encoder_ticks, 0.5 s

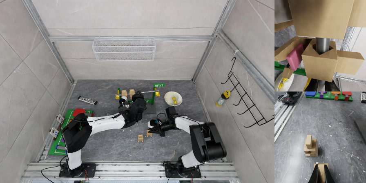R joints 10 87 36 -28 -58 -79, 214 -123 75, -5 85 -52, 100 8 4, 10. L joints -57 110 74 22 -53 -106, 398 -52 242, 99 -5 -14, 14 9 99, 12. Camera -128 -44 890, 64 0 -77, 0 -100 0
2163,3039,2456,1733,1388,1144,10,1404,3297,2889,2302,1444,839,12

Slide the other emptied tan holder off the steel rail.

2165,3058,2450,1748,1379,1154,0,1405,3325,2890,2274,1436,858,44
